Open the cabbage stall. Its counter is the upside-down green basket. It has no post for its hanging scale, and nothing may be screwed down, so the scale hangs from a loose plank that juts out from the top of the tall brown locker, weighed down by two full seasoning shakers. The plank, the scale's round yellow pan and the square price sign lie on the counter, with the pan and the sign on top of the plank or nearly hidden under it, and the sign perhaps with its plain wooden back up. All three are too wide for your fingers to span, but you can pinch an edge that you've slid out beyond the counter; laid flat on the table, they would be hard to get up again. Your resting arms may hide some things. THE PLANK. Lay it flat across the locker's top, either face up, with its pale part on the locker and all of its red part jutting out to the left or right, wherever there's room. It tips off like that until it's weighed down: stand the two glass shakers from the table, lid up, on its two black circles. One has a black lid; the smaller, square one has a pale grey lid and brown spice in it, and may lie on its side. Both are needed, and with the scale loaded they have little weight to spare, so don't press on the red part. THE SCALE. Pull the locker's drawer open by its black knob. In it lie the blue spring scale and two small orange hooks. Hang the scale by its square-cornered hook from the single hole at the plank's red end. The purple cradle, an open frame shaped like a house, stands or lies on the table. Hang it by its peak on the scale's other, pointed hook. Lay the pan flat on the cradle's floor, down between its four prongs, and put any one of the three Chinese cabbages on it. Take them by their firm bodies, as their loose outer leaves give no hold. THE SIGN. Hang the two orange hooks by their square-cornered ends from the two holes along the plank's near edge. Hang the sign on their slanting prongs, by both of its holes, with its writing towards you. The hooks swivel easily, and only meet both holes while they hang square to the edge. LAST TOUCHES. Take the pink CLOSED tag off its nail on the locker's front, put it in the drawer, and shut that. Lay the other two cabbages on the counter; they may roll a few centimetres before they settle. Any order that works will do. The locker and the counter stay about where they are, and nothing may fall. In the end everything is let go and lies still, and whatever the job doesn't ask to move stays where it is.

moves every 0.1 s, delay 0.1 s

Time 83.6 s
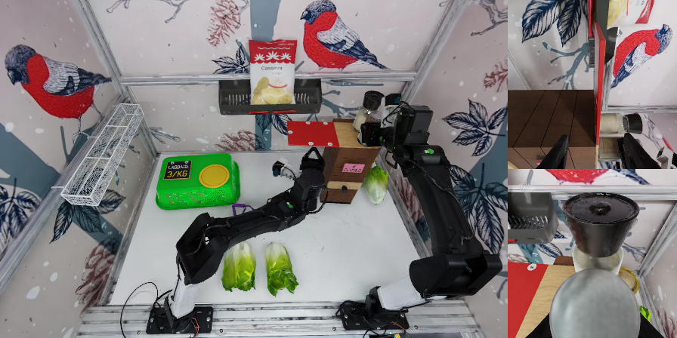C549 R593622398500540592600500500061 L544637385525500597500400500051

R502467454503502499500
R500477460507504498500
R498493467509506498500
R496518478509508498500
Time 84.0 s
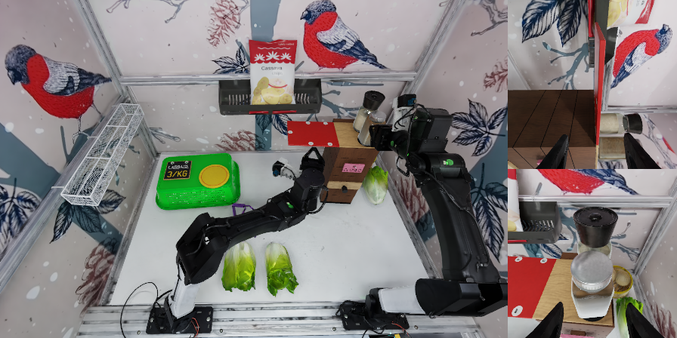C549 R593616386502534594600499498061 L544637385525500597500400500051

R495529488509508499500
R497524496510508499500
R499519497511509500500
R498515495512508500500
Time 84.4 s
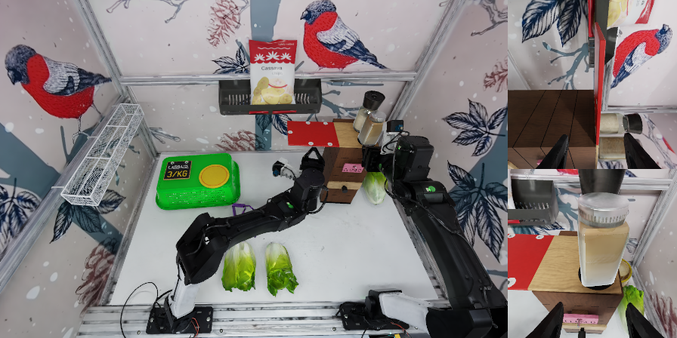C549 R590632383507533594600497494061 L544637385525500597500400500051

R497517493512508501500
R498519493512508501500
R497520494513508502500
R498520495513508502500
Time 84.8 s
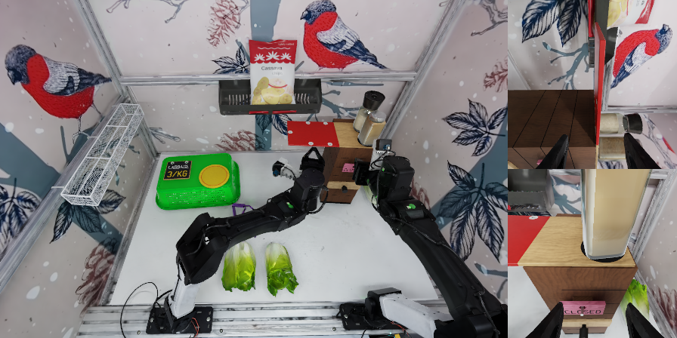C549 R587647380512528595599497488061 L544637385525500597500400500051

R498519495513508503500
R498517494514509503500
R498515494515508503500
R498516494514508504500
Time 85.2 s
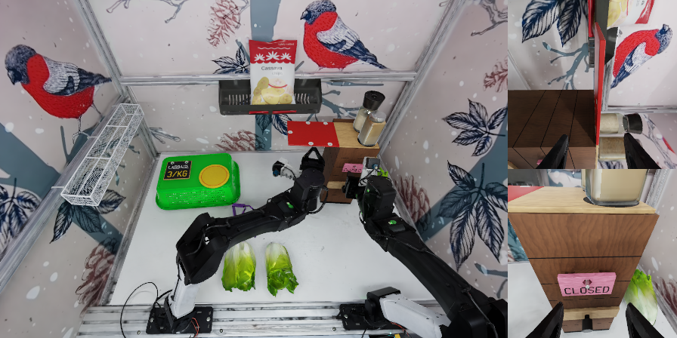C549 R585660378516523596599497484061 L544637385525500597500400500051

R498516495513508504500
R497520496511507504500
R498515497509506503500
R499515497506505503500
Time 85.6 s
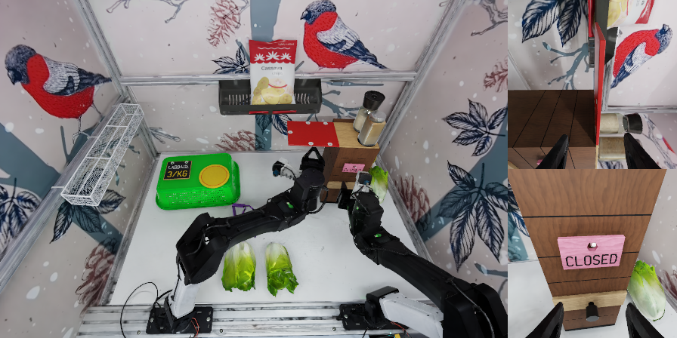C549 R583671376520519596598499480061 L544637385525500597500400500051

R498512497506504502500
R497516497504503502500
R497518497502503501500
R498512498502503501500
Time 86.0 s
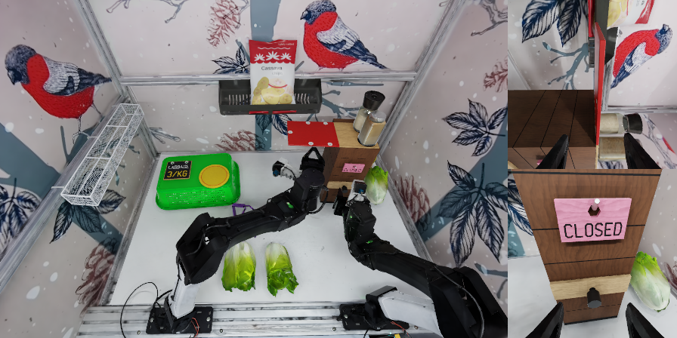C549 R582679375522518596598499478061 L544637385525500597500400500051

R499507498502503501500
R500502499502502501500
R500503499
R499505499
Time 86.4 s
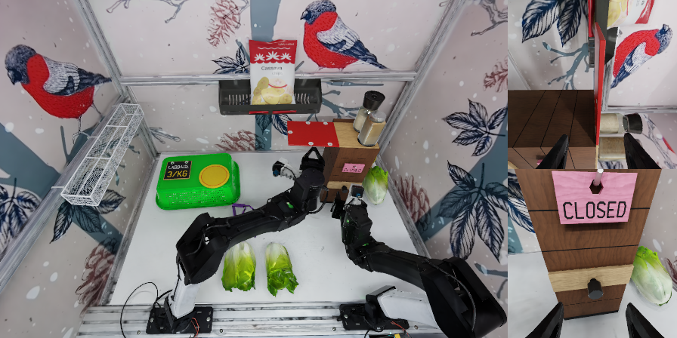C549 R582681375522517596597500477061 L544637385525500597500400500051

R499508498
R498509498
R498507498500502500500
R499506499
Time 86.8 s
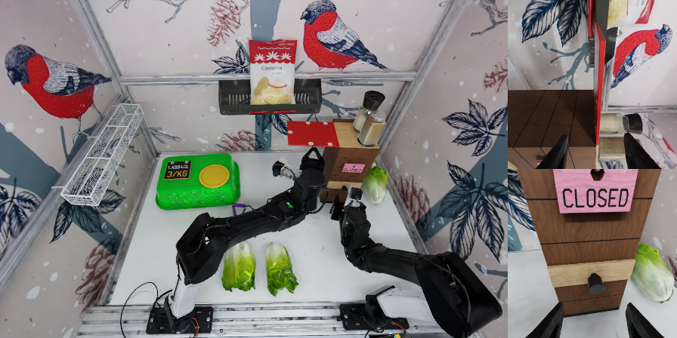C549 R581684374522518596597499477061 L544637385525500597500400500051

R500503499
R501502499
hold
hold
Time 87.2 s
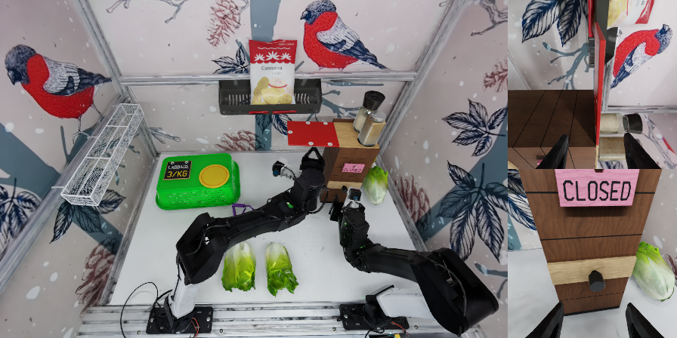C549 R581684374523517596597500477061 L544637385525500597500400500051

hold
R500502499
hold
hold
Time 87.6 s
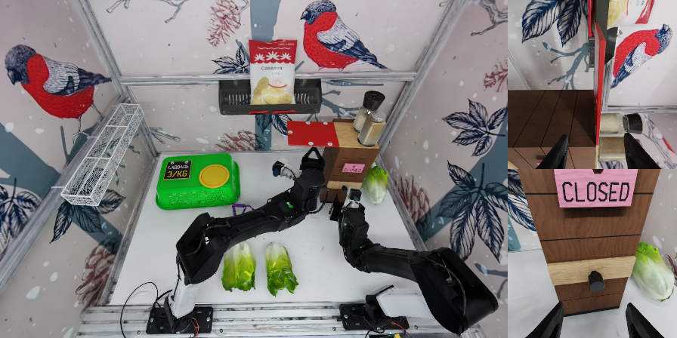C549 R581685374524517596597500476061 L544637385525500597500400500051

hold
hold
hold
hold
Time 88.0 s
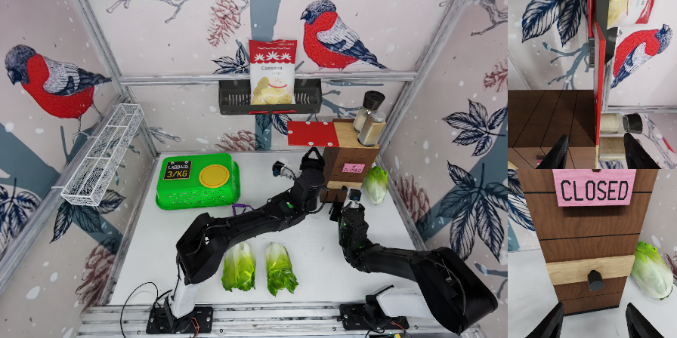C549 R581685374524517596597500475061 L544637385525500597500400500051

R502500512501498500480
R503500522502497501480
R503498527502496501489
R501491528504496501500
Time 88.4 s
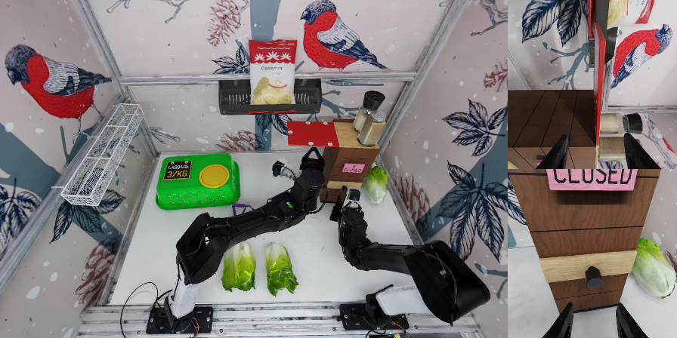C549 R584689377525521595597498474042 L544637385525500597500400500051

R499486526505496501500
R500489522504497500500
R500492517503498499500
R500492515502498499500
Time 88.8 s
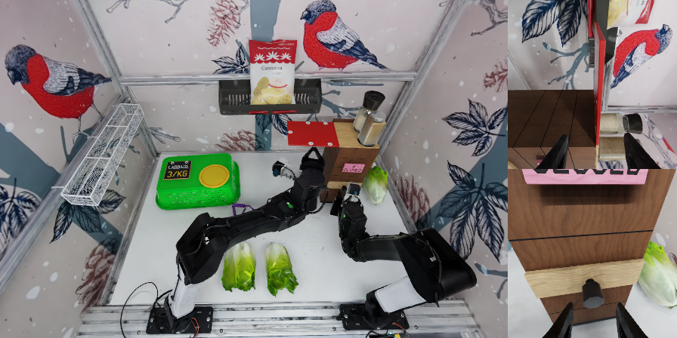C549 R585689382525519595597500475042 L544637385525500597500400500051

R500491515502498499500
R501490516503498500500
R501492516
R501494515502498499500
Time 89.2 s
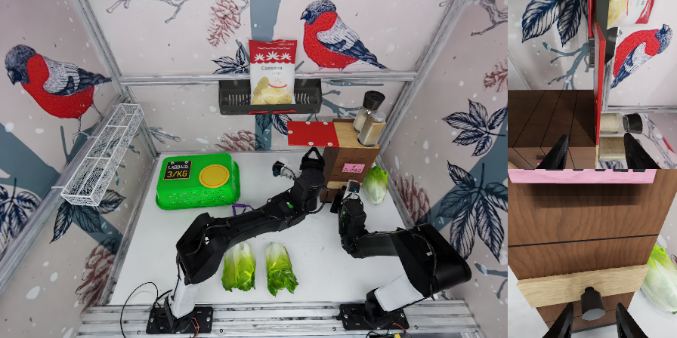C549 R585689385525519595597500475042 L544637385525500597500400500051

R500492513
R499490511
R499490509502498499500
R499490508
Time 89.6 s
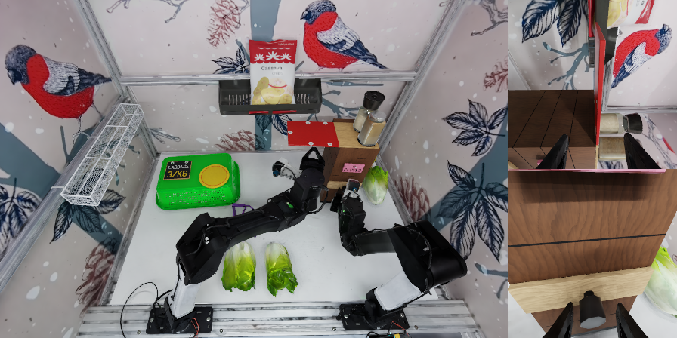C549 R586690386525519595597500475042 L544637385525500597500400500051

R499491508
R499494506
R499498503
R499498503
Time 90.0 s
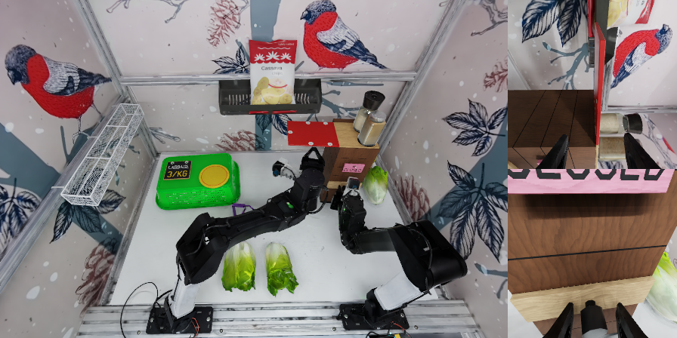C549 R586688387525518595597499475042 L544637385525500597500400500051

R499498503
R499498503
R499498503
R499498503
R499498503
R499498503
R499498503
R499498503
R499498503501499501460
R499498503501499501460
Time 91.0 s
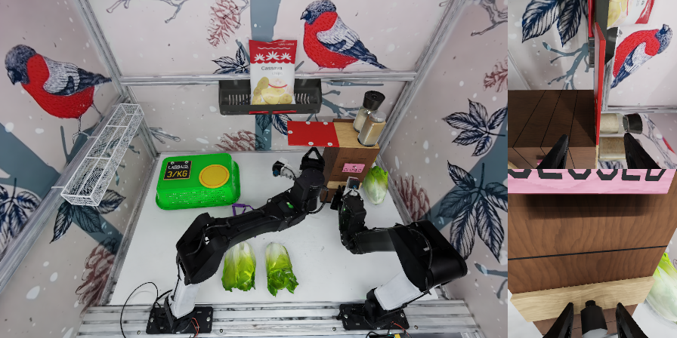C549 R585688388523518596597499476022 L544637385525500597500400500051

R500499502500500500480
R501499501500501500480
R501499501500501500480
hold
R501499501
R500499497
R500499493
R500500480500502501490
R500502467
R500504454498503500490
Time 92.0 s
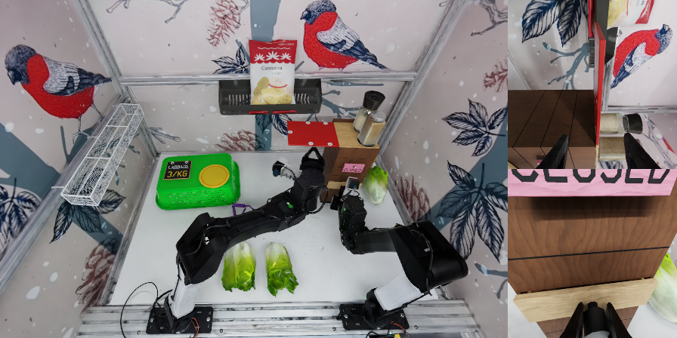C549 R585688383523518596597499477022 L544637385525500597500400500051

R501505450498503500490
R502507451497504499490
R503508455497504499490
R504508464497504499490
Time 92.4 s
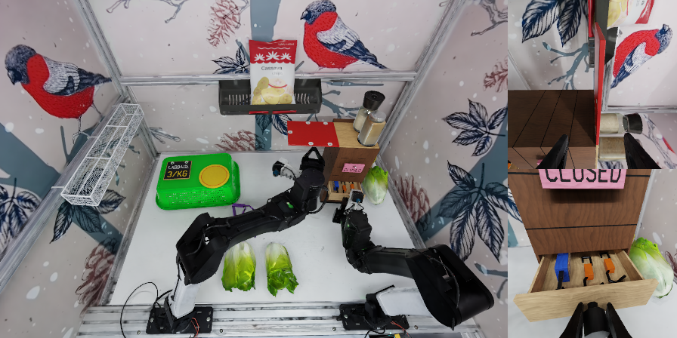C549 R584688371522518596597500477022 L544637385525500597500400500051

R504507470497504499490
R503506474498504499490
R503506475498504499490
R503505478499503498490
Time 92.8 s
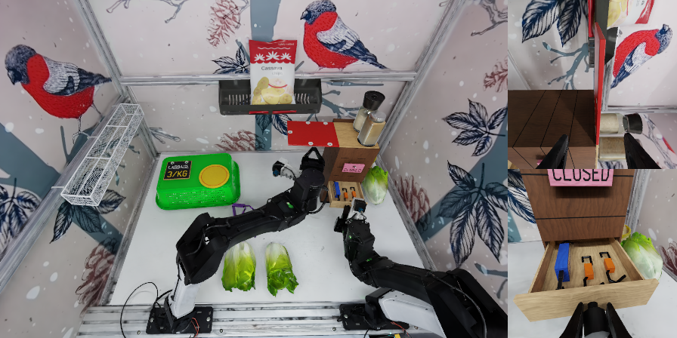C549 R583688363523519596597500477022 L544637385525500597500400500051

R504505483499503498490
R504504485500503499490
R503502486
R502501486501502500490
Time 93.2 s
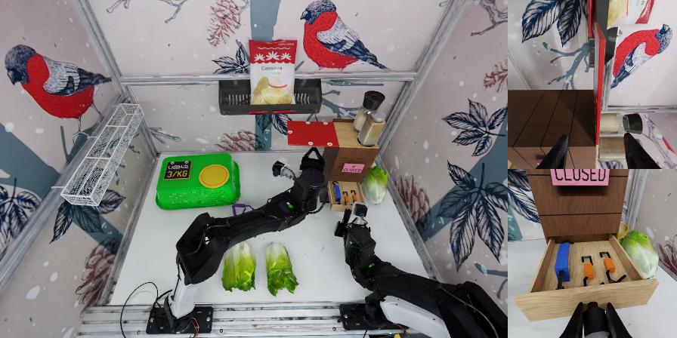C549 R583688360523519596597500477022 L544637385525500597500400500051

R501499486
R501498488502501500490
R501498491
R502498494
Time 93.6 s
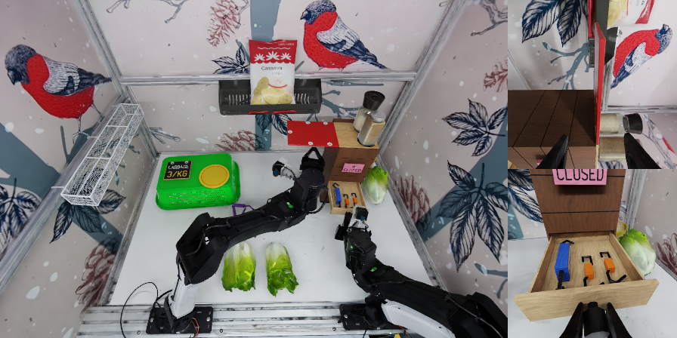C549 R583688357522519596597499477022 L544637385525500597500400500051

R502498495
R502498495
R502498495
R502498496
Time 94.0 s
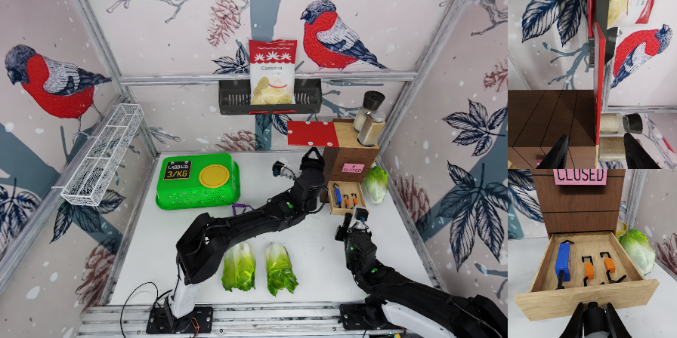C549 R583688357522519596597499478022 L544637385525500597500400500051

R502498498
R502498499
R502498500
R502498500
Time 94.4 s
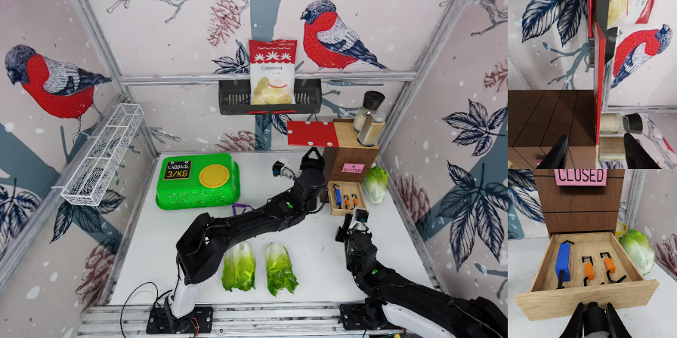C549 R582688356522519596597499478022 L544637385525500597500400500051

R502498500
R502499500
R502499500
R502498500
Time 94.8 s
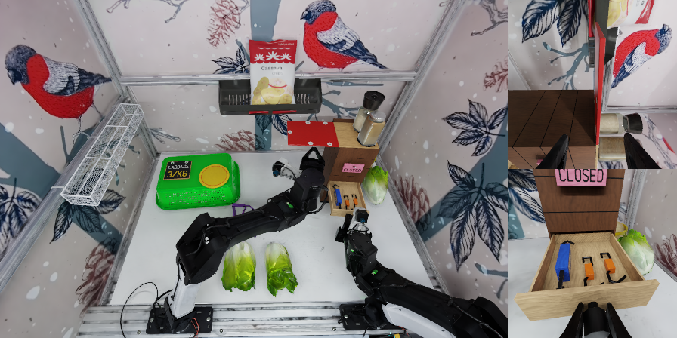C549 R582688356522518596597499478022 L544637385525500597500400500051

R502499500
R502499500
R505503498499503500520
R507507496497504499520
R507512484493504496517
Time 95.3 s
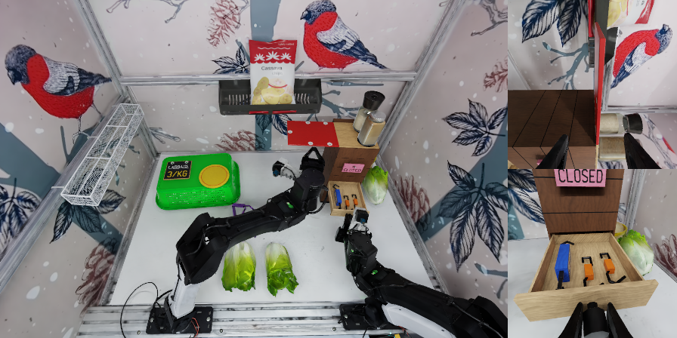C549 R584687355527516595596500473040 L544637385525500597500400500051

R501521474488500492500
R491519467484492490500
R487521465480485488500
R485511478475480488500
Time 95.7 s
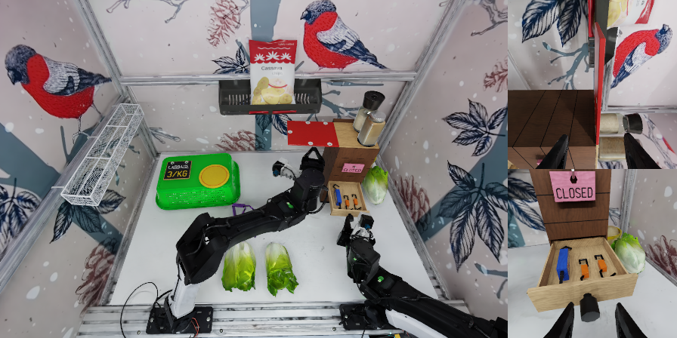C549 R581684348521516596598502478040 L544637385525500597500400500051

R484499492472478490500
R484500506467479490500
R482506512465478492500
R480516513462478494500
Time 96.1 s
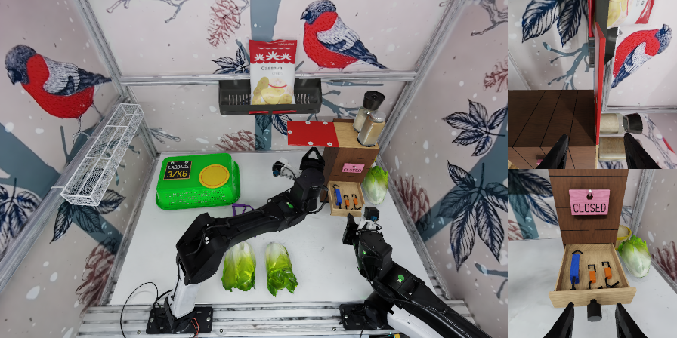C549 R581673351513529595599497487040 L544637385525500597500400500051

R479517511462478498500
R480515510465480502500
R482514507469482504500
R484516501473484504500
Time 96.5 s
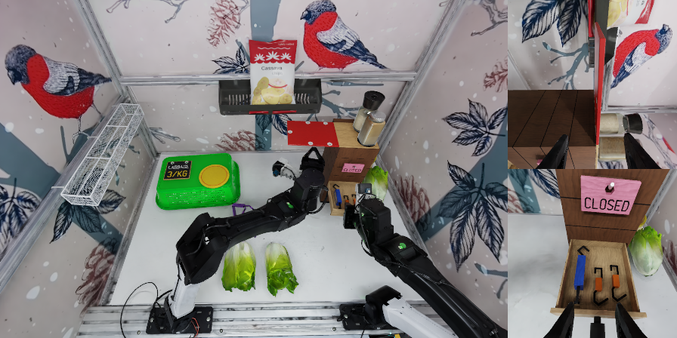C549 R579672361505555583600494498040 L544637385525500597500400500051

R486517497477486504500
R488514495481488504500
R489512496483490504500
R490512495485491504500
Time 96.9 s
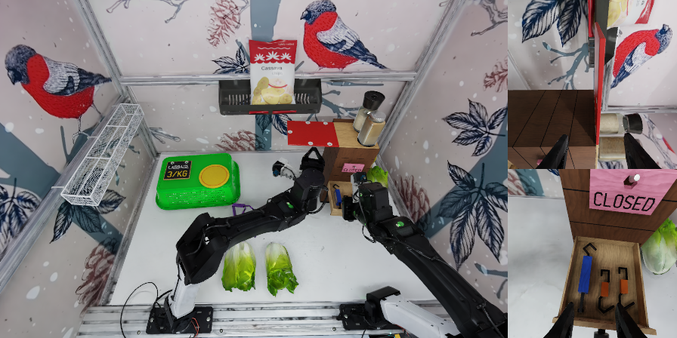C549 R578672364501564577600496502040 L544637385525500597500400500051

R491511495486491504500
R492511494486492503500
R492509495486492503500
R491509494487492503500
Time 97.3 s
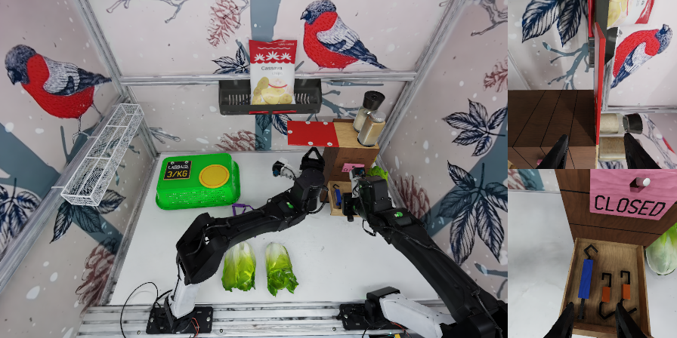C549 R579673367500567574600496503040 L544637385525500597500400500051

R492510490489493503500
R492511487490493503500
R492511487490493503500
R492511487490493503500
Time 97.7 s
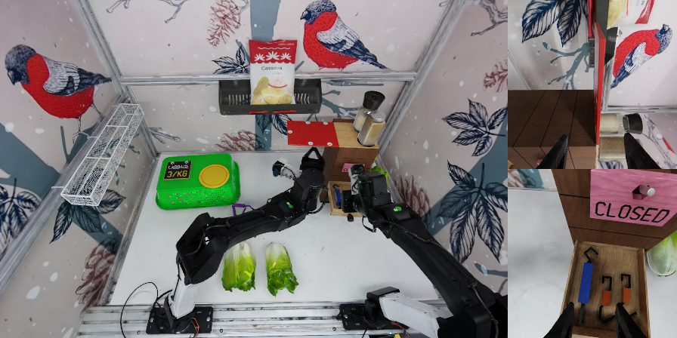C549 R578673368499569572600497504040 L544637385525500597500400500051

R492510487490494503500
R493509488492494503500
R494508490493495502500
R496507492495497501500
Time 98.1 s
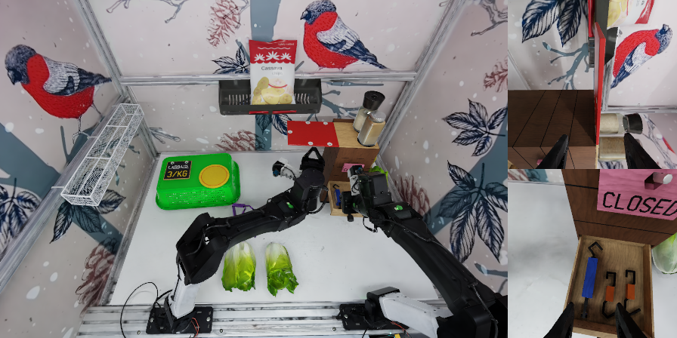C549 R577674366495572569600499508040 L544637385525500597500400500051

R497504495497498501500
R499502498
hold
hold
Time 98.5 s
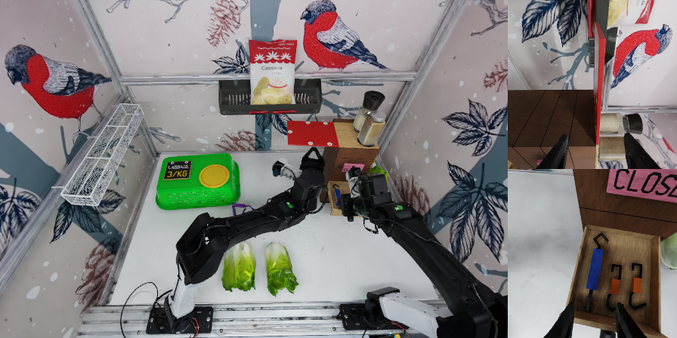C549 R576675364493575566599500510040 L544637385525500597500400500051

hold
hold
R500503508502501500483
R498506515503501500483
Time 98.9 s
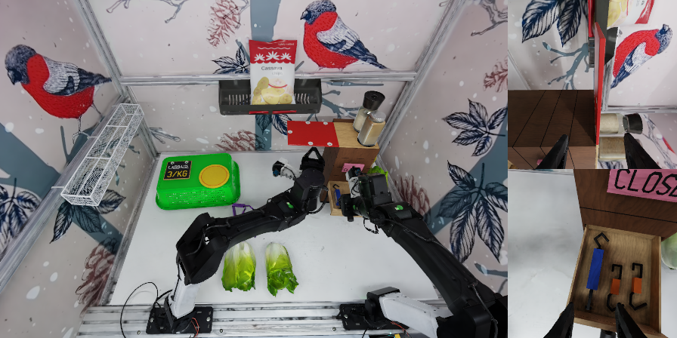C549 R576675364493574566599500510033 L544637385525500597500400500051

R498514516502501500491
R498521514500500500500
R499518508
R500513504
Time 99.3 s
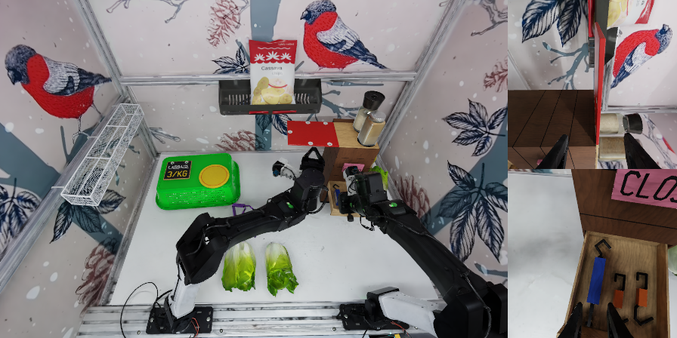C549 R576679369493574566600500510024 L544637385525500597500400500051

R500507502
R499508505
R498511508501500500500
R498514509
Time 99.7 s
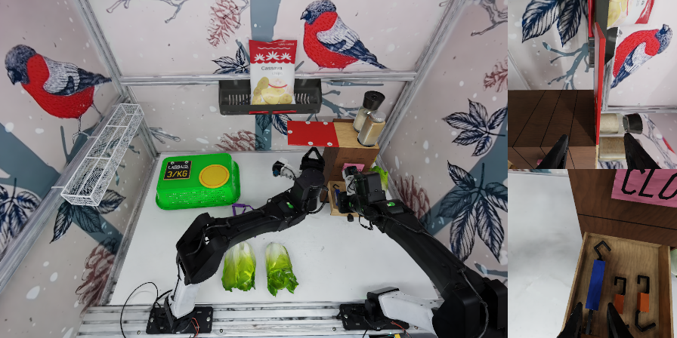C549 R576679370493574567600500510024 L544637385525500597500400500051

R499515509
R500513506
R500513505
R499514504
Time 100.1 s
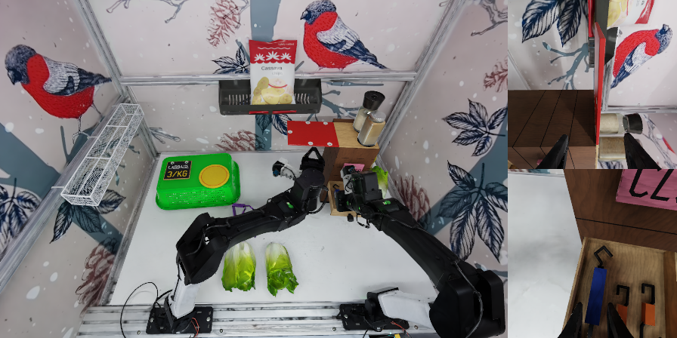C549 R575681373493573568600500510024 L544637385525500597500400500051

R499515503
R500516503
R500516503498500500500
R500514502
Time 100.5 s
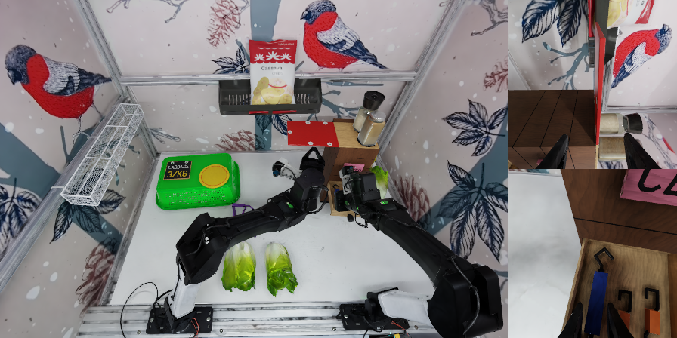C549 R575683374493573568600500510024 L544637385525500597500400500051

R499512501
R500509500
R500508499
R500508499
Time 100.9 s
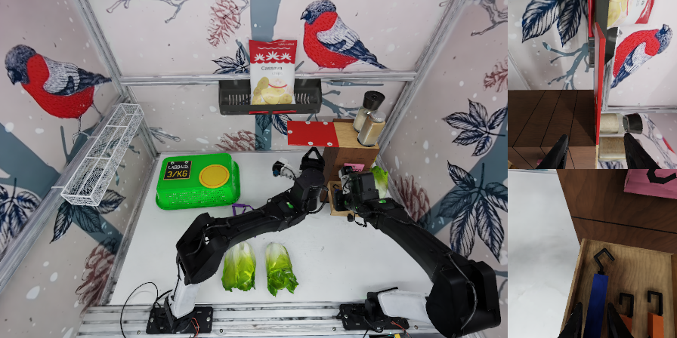C549 R575684375493574567600500510024 L544637385525500597500400500051

R499508499
R499508498
R500506499
R500503499
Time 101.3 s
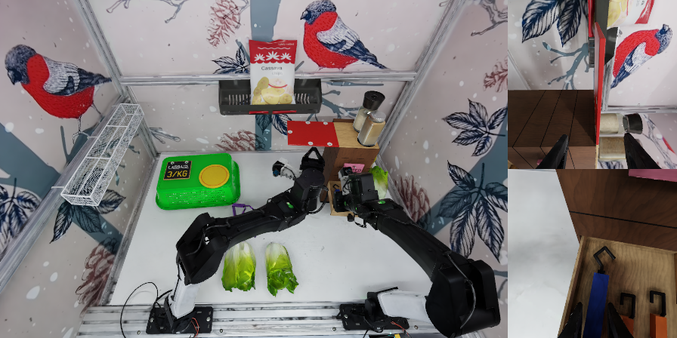C549 R575686374494574567600500510024 L544637385525500597500400500051

hold
hold
hold
hold
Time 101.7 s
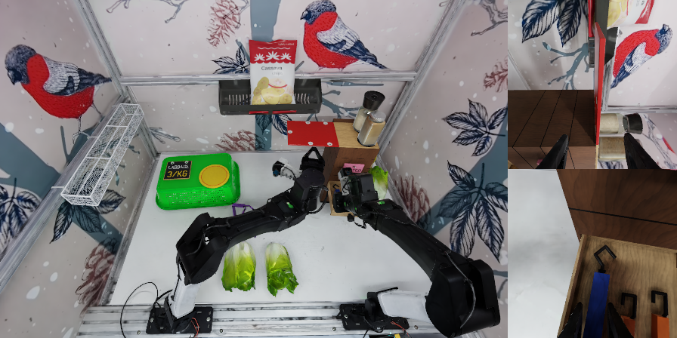C549 R575686374493574567600500510024 L544637385525500597500400500051

R500500500500500499477 L496500497504504507488
R500500500500500499477 L492500493508507514488
R500499496498500499486 L484503490510509520493
R500497493497500499487 L478496488513509522500
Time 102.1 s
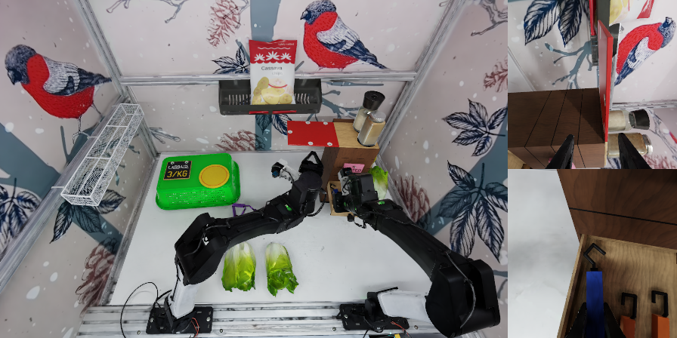C549 R575686374493574567600500510015 L542643384529501596513401497040

R500487489496500499487 L475489488515509522500
R501476485496501499490 L477487487516510522500
R499468475496500498490 L481492487516510523500
R497463470499498498490 L485497488516510524500
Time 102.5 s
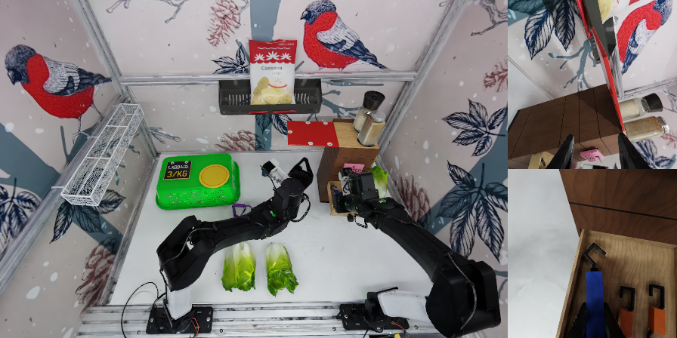C549 R575684372494577564599500511015 L534644381536498593535407485040

R493466472497494495490 L489500488517510524500
R489474475492490493490 L492501488517510524500
R484480486488485490490 L494499489518510524500
R481485493486482488490 L495498489519509524500
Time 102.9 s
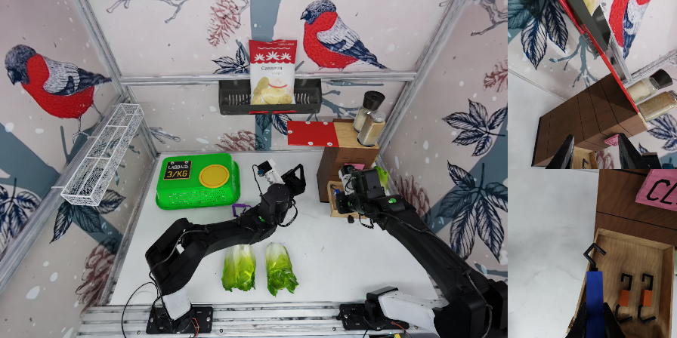C549 R571673366491578561598496519015 L531649378545498589555422471040

R480489497485481488490 L496496489520509523500
R480491497485481488490 L497497489520509522500
R480490499487482489490 L498497489521509522500
R479489501488483490490 L499497489521509521500
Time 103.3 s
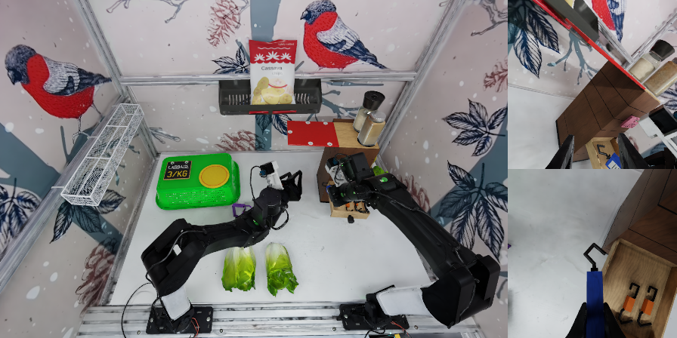C549 R564670369491586549592488538015 L530653377553496585568442455040

R486493497491488493490 L500497489522509520500
R494496493494493496490 L500497489522509519500
R500498489496496497490 L501497489522508519500
R500496492497498499490 L502500489523508519500
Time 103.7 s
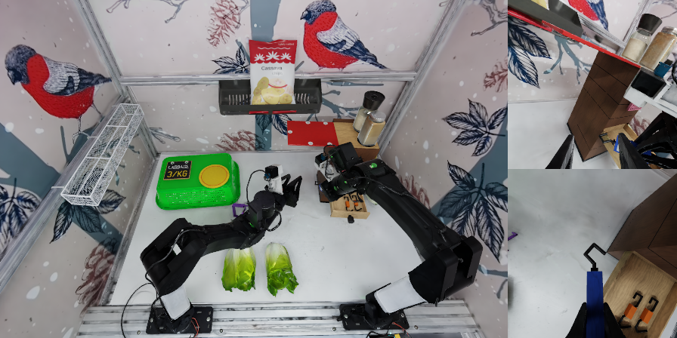C549 R561670370492590543587486547015 L531655374561493579574469440040

R499495494 L502501489523508519500
R499494495 L502505490523508519500
R499494497 L503508491523507519500
R499496498 L505511491523507519500
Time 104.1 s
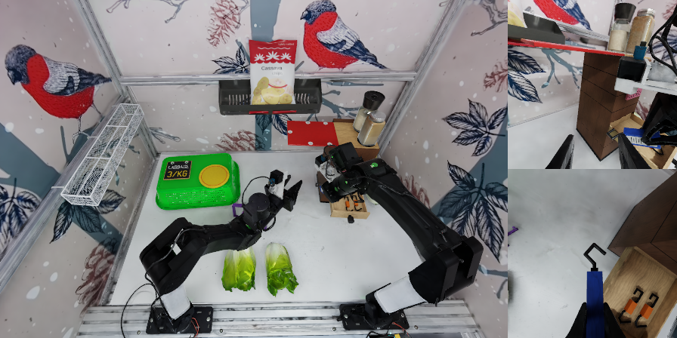C549 R561669369492591541587486547015 L531655372567489574573493432040

R499498499 L506514491523507519500
L506514491523507519500
L505513491524506518500
L505512491524506517500
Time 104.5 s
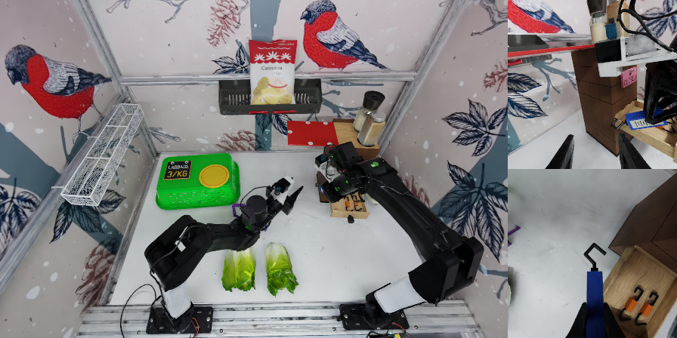C549 R561669369491591541587487548015 L533659371573487567568520430040

L506513491525506516500
L506513492525506516500
L507513492525506516500
L506512491525506515500
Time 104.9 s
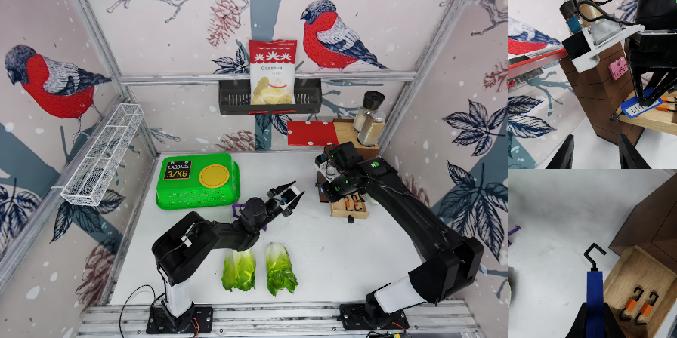C549 R561669369491591541587487548015 L535663369579485560559546434040

L507512491526506514500
L508512491526506514500
L508513491526506513500
L508510492527506513500
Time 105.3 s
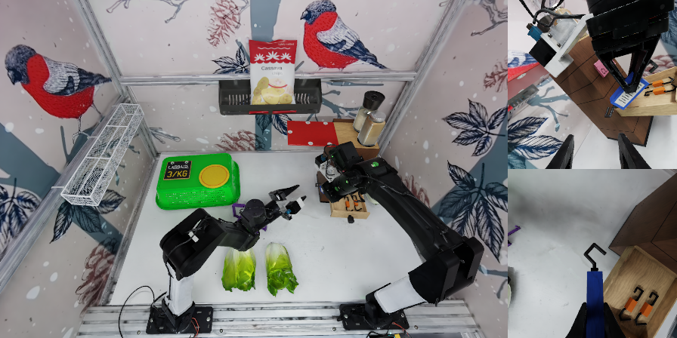C549 R561669369491591541587487548015 L537668367585484551546571446040

L508508492528506511500
L508506493528505511500
L509505494528505510500
L510506495527505509500
